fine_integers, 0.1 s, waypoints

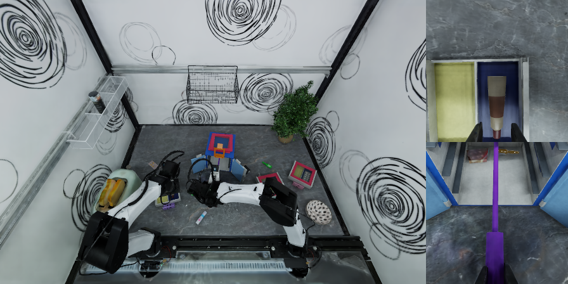R 289 35 67, 75 -14 -64, -16 -99 2, 16. L 254 262 63, 32 10 -94, 26 -97 -1, 25. Camera -126 52 888, 64 0 -77, 0 -100 1
28876,3523,6654,27673,-2186,12837,1564,25377,26176,6328,-30183,-3962,-5209,2493

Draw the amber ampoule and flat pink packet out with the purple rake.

30112,4378,6311,28233,-2078,12593,0,25333,26190,6311,-30270,-3855,-5281,2450
